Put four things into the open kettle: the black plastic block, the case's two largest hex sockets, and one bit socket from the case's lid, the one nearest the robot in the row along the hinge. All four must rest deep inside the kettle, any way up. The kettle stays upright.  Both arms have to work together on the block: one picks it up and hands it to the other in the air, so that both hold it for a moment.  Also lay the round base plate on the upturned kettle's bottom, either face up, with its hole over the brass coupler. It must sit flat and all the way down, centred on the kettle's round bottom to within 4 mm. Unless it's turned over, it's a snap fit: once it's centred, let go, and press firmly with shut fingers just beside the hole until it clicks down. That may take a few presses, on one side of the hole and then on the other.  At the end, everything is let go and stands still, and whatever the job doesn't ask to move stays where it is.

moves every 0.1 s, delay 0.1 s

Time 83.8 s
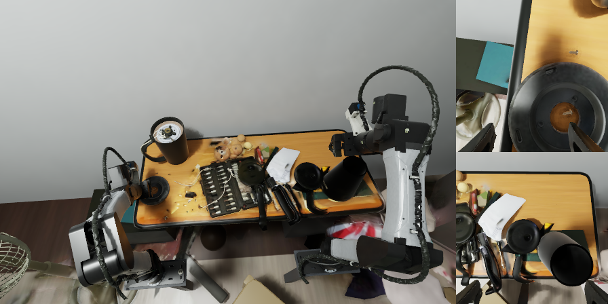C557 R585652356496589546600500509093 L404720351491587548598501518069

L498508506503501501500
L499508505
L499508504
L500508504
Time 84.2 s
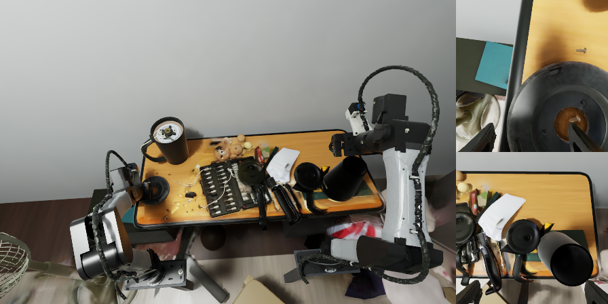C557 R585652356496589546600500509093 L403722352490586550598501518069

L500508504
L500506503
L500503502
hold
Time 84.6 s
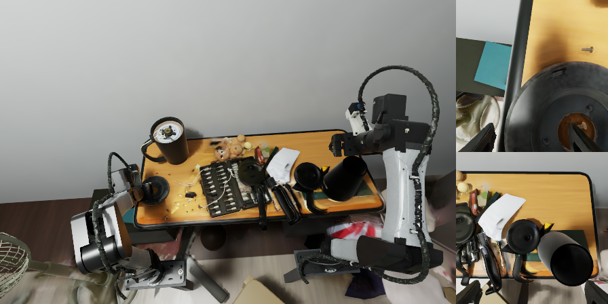C557 R585652356496589546600500509093 L403725353490586550598501518069

hold
hold
L502501500
L502501500
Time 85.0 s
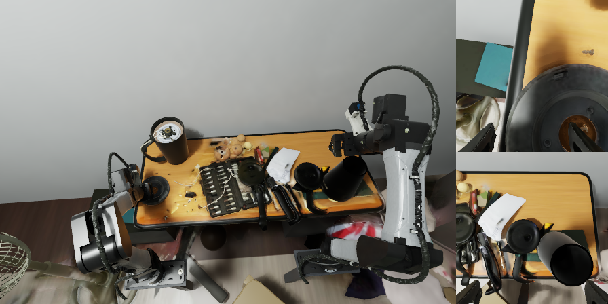C557 R585652356496589546600500509093 L403725353490586551598501518069

L502501500
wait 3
L501500500500501500460
L501500500500501501460
L501500500500500501460
L500500500500500501460
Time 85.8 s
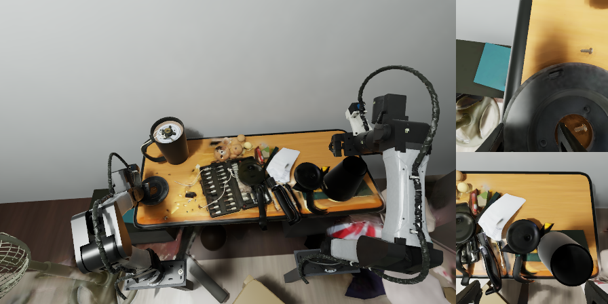C557 R585652356496589546600500509093 L403725353490586551598501517049

L500500500500500501460
hold
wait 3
L500477500
L500454500
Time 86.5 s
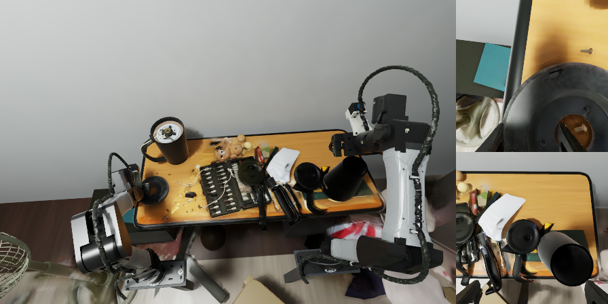C557 R585652356496589546600500509093 L403725353490586550598501517049

L500432500
L499418504
L501421499
L504431491494500497490
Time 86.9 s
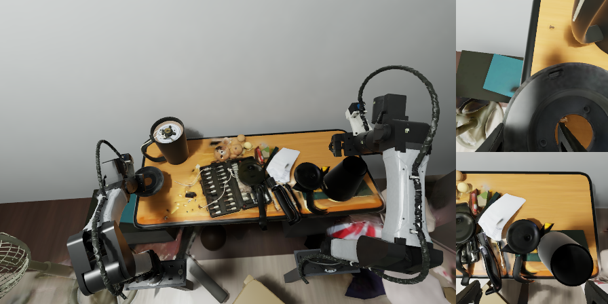C557 R585652356496589546600500509093 L402705356487582555598503518049

L506435486492500496490
L506434485493500497490
L507432486494500497490
L508431488495500497490
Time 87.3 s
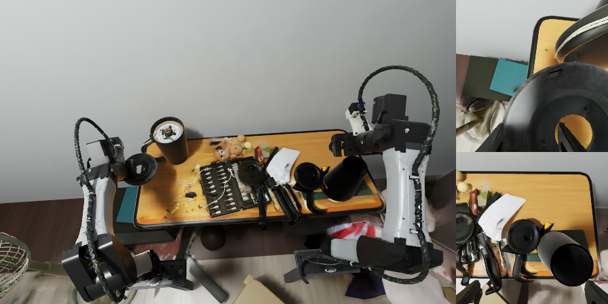C557 R585652356496589546600500509093 L401683357488583554598503518049

L510443494495500497490
L512459500494500497490
L515477507492502497490
L516484514493503497490
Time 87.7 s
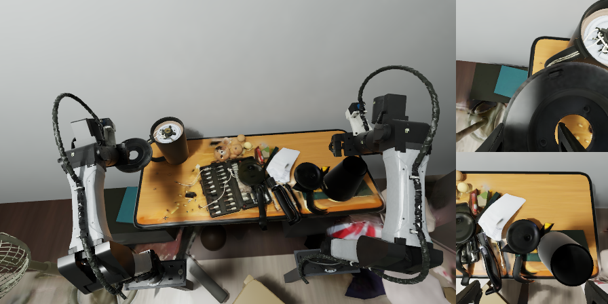C557 R585652356496589546600500509093 L404662361490583554599503514049

L516489523495505497490
L517492529497505497490
L517494531498505498490
L518496533499505498490
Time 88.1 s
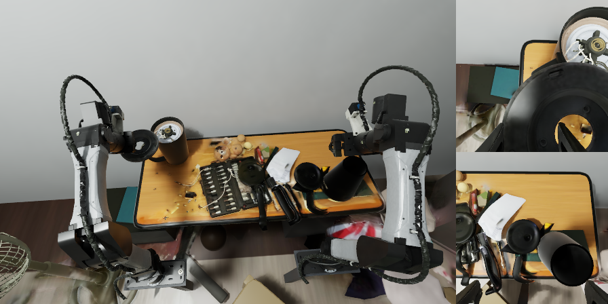C557 R585652356496589546600500509093 L408661370494586551600503507049

L517496534500505499490
L514496530501504499490
L514497531501504499490
L515498533501505498490
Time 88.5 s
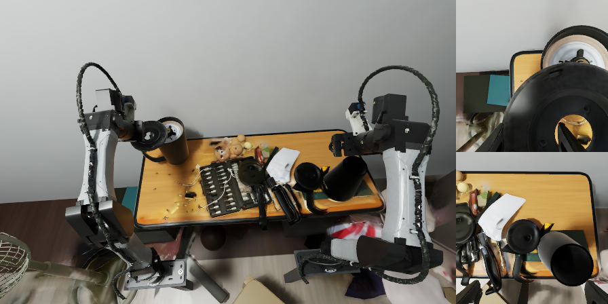C557 R585652356496589546600500509093 L414663382498586551600503499049

L512496526501503499490
L511501523
L511504520500501498490
L508500517
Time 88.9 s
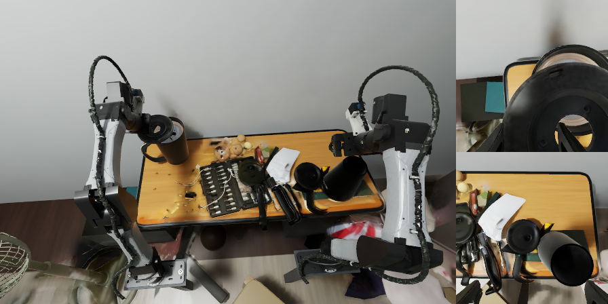C557 R585652356496589546600500509093 L418665391500586551600503495049

L507503516
L505502514
L505500514502498499490
L505499515503498499490
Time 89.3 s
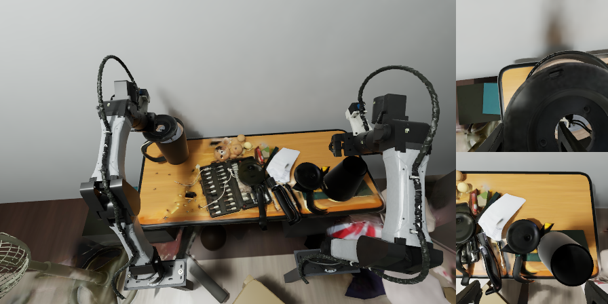C557 R585652356496589546600500509093 L420670395502587549600502493049

L503497514503498499490
L502496513504497499490
L501494511504497499490
L502495511504497499490
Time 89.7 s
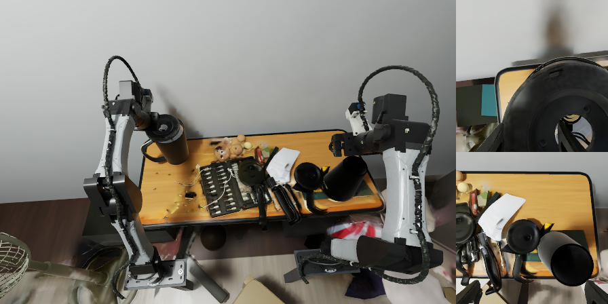C557 R585652356496589546600500509093 L421672397502587549600502493049

L502498510503498499490
L502500510502498499490
L501500508
L500499506501498498490
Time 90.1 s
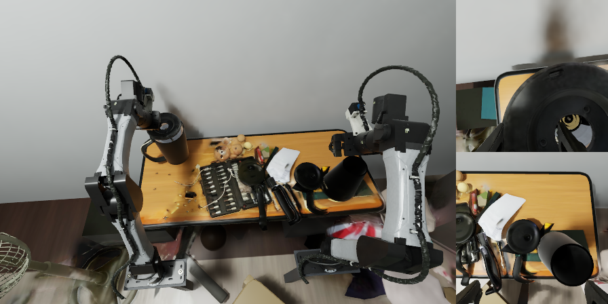C557 R585652356496589546600500509093 L422672399501587550600503493049

L500496505502498498490
L500494504502498498490
L500493504502498499490
L500494503502498499490
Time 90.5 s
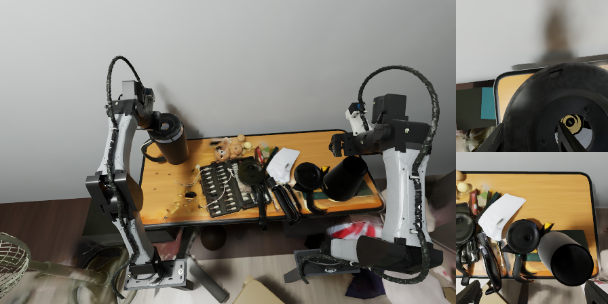C557 R585652356496589546600500509093 L422673400501587550600503493049

L500494503502498499490
L500495502
L500495502
L500497502
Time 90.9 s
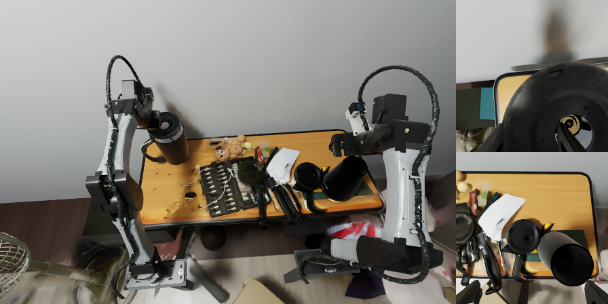C557 R585652356496589546600500509093 L422672400501586551600502495049

hold
hold
L500503499
hold
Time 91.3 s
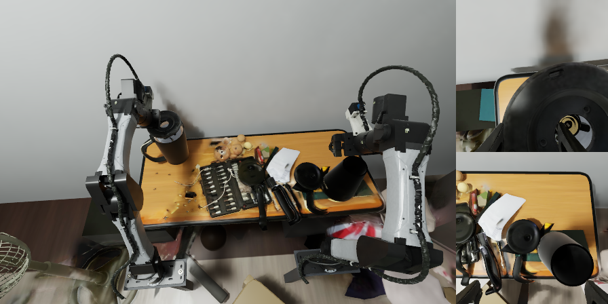C557 R585652356496589546600500509093 L422671401501586552600502495049

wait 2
L502505499
L504509498
L504509498
L503507497
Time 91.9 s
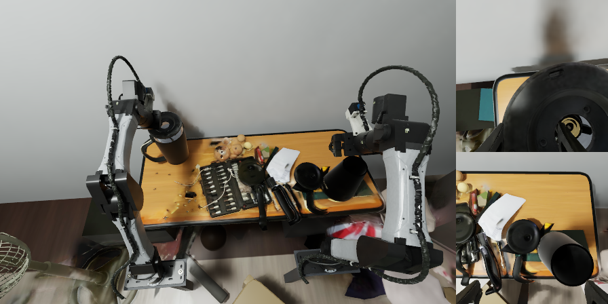C557 R585652356496589546600500509093 L422674401501586551600501495049

L502501499
L501499499
L500499500
L499500500503499500490
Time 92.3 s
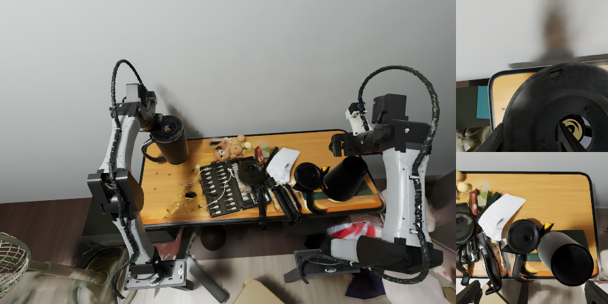C557 R585652356496589546600500509093 L423677400502587549600501494049

L499501499
hold
hold
hold
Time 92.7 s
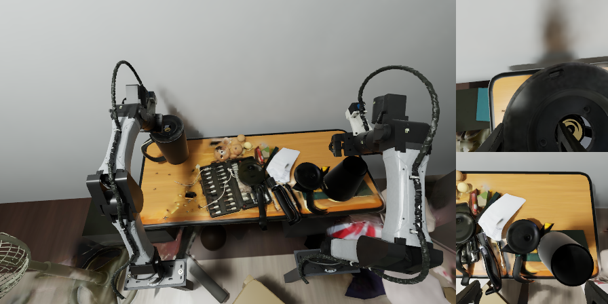C557 R585652356496589546600500509093 L423677400502586551600501495049

hold
hold
hold
hold
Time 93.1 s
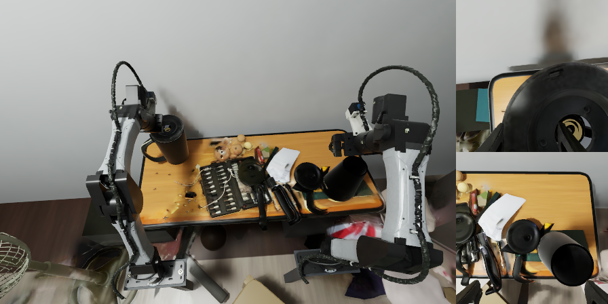C557 R585652356496589546600500509093 L423677400502586552600501495049

hold
L500501499499500501514
L500501499499500501512
L499501499499500500511
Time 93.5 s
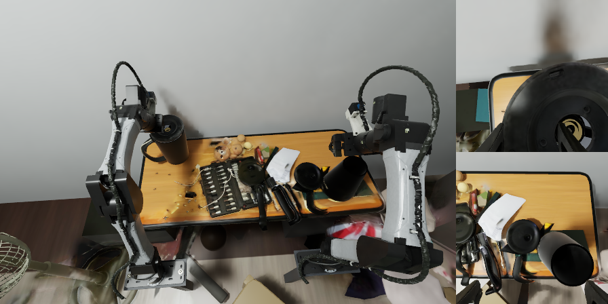C557 R585652356496589546600500509093 L423677400501586551600501495061

hold
hold
hold
hold
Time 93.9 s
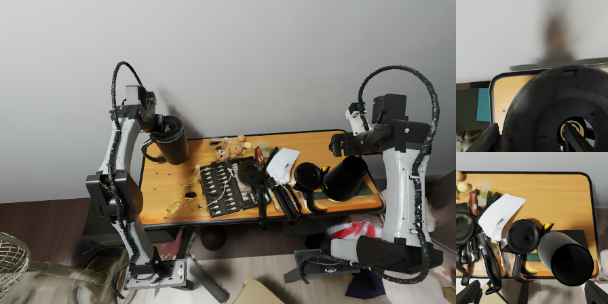C557 R585652356496589546600500509093 L423677400501586551600501495061

hold
L501486500
L501472500
L501474500
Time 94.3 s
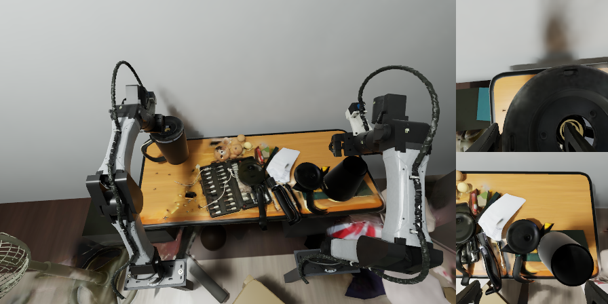C557 R585652356496589546600500509093 L423674401501585552600501495061

L501486496
L501503492496500500500
L501506494496500500500
L500504496
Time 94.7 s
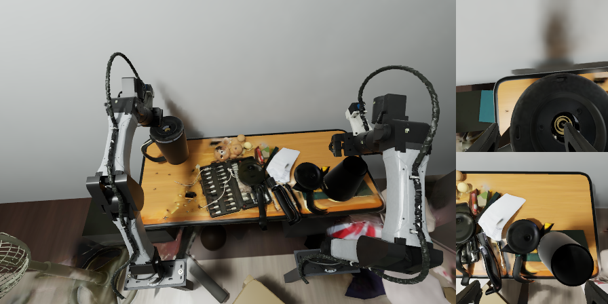C557 R585652356496589546600500509093 L423670401501585553600502495061

L500503498
L500502499
hold
hold
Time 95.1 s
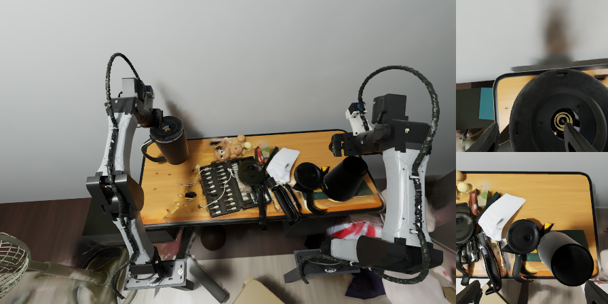C557 R585652356496589546600500509093 L423670400501586551600501495061

L508502496497500500460
L515502491494500500460
L521501486492500500460
L522498484491499501479
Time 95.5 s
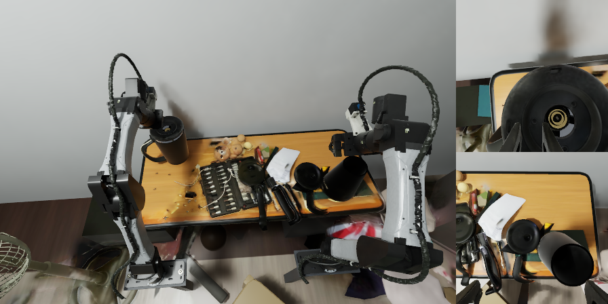C557 R585652356496589546600500509093 L426671399502588548600501494014

L516497485492498501493
L509498488493498501500
L504502490494498501500
L500503492496498501500
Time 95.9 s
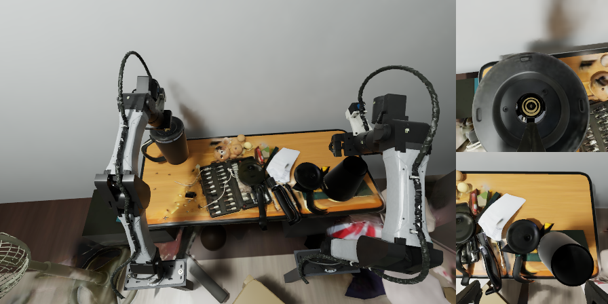C557 R585652356496589546600500509093 L433671396502591541600501493000

L499505494498498501500
L499507496
L499512497
L499509500503499500500
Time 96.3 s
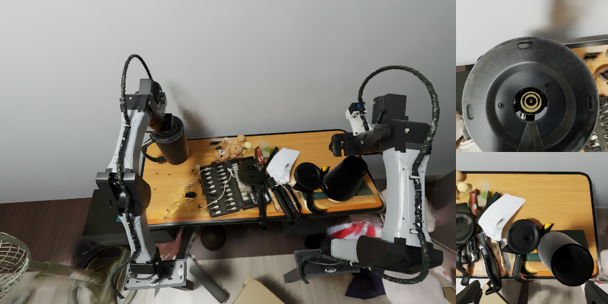C557 R585652356496589546600500509093 L433675394501593537600501494000

L499511499
L499516498
L500514498
L499513498
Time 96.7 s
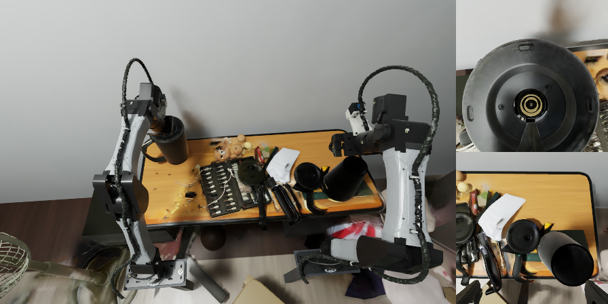C557 R585652356496589546600500509093 L433676394501591541600501494000

L499513498497499500500
L499513497496499500500
L499503497496499500500
L499494497496499500500
L499489494496499500500
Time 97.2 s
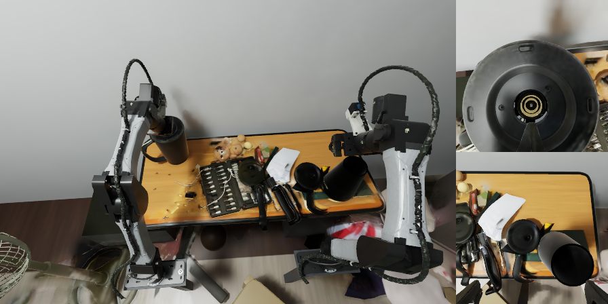C557 R585652356496589546600500509093 L433676394501591541600501494000

L499484490
L499477479
L498470472
L499471477
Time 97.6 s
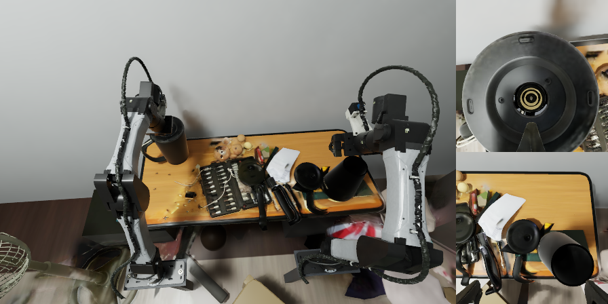C557 R585652356496589546600500509093 L433676392501593536600501495000

L499471482504500500500
L499477489504500500500
L499484493503500500500
L499487494
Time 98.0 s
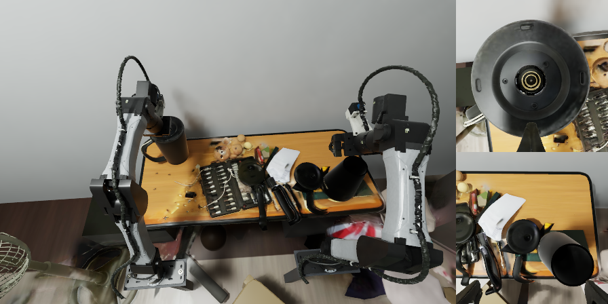C557 R585652356496589546600500509093 L433672388501593536600501495000

L499486495503500500500
L500486495503500500500
L500488496503500500500
L500493498
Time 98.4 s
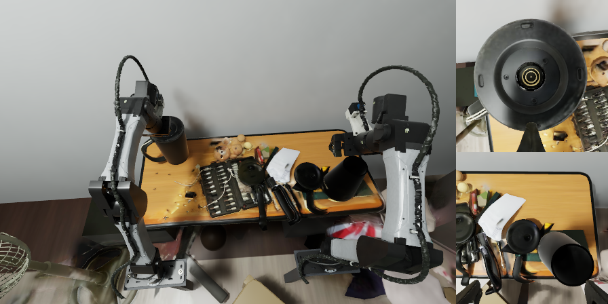C557 R585652356496589546600500509093 L433669387501592538600501495000

hold
L500503501
L500504502
L500502502
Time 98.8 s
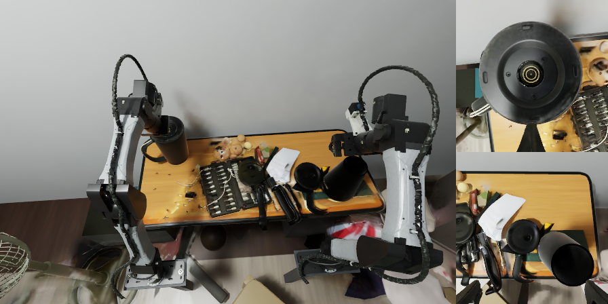C557 R585652356496589546600500509093 L433668386501592539600501495000

L500502502
L500502502
L500502502
L499502502
L500502502
L500502502
L506501493501507500540
L511500485501513499540
L517496475502520498533
L522484472506526497509
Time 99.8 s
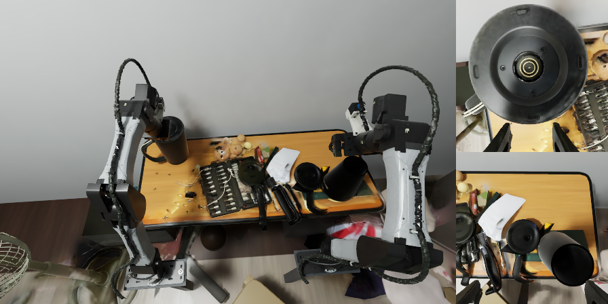C557 R585652356496589546600500509093 L433672383503594535600501490041

L524480471508529496500
L525483471508531495500
L525491473507531495500
L524498474506532495500
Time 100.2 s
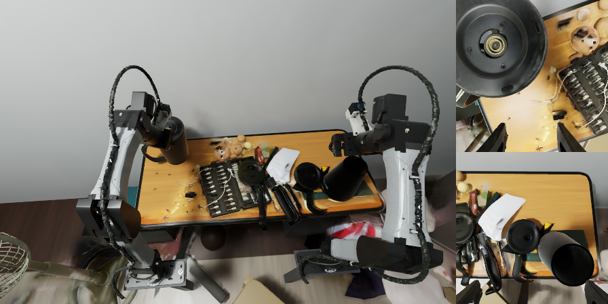C557 R585652356496589546600500509093 L439669372516592536593498464048

L523503477506532495500
L522506479506532495500
L520511481507532494500
L518515482507532494500
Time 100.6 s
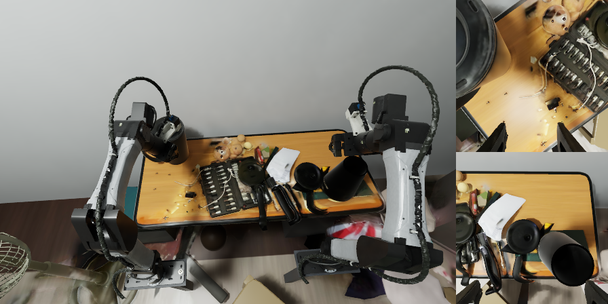C557 R585652356496589546600500509093 L444673365527591531581496442048

L515520485508532494500
L512522488508531494500
L511524489509531493500
L511524490509532493500
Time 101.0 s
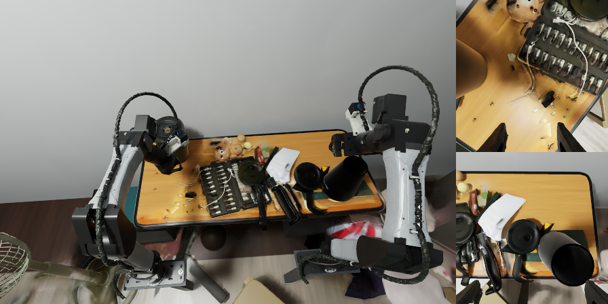C557 R585652356496589546600500509093 L447685359538590521559493420048

L511525489509532492500
L511527490508532492500
L511531489506531492500
L511534488505531492500
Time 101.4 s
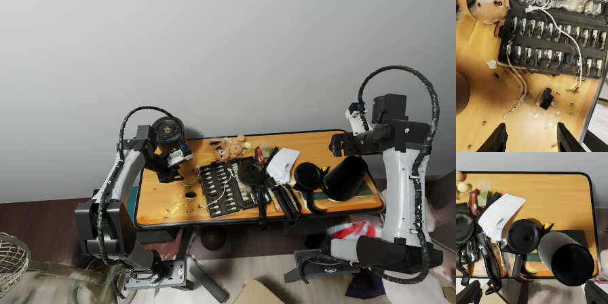C557 R585652356496589546600500509093 L448693356546588514537496407048

L509521491504523493500
L508518492505521493500
L508515492504520493500
L508519490502519493500
